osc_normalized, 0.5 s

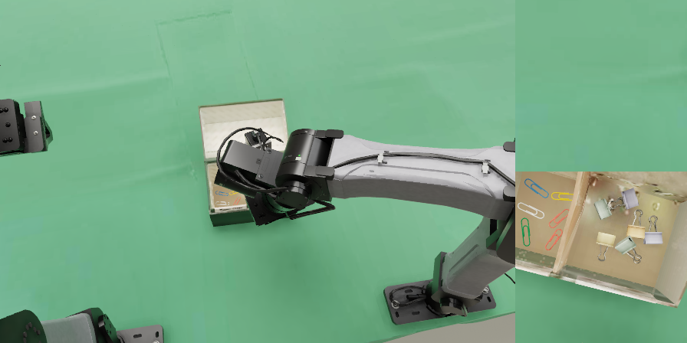R 192 -19 150, 34 4 -94, 24 -97 5, 27. L 275 356 313, 44 0 -90, 2 -100 1, 92. Camera -97 54 799, 48 -7 -88, -15 -99 0

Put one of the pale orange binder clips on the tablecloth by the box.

[-0.273, 0.264, -0.212, 0.033, -0.057, 0.010, 0.50, 0.000, 0.000, 0.000, 0.000, 0.000, 0.000, -1.00]
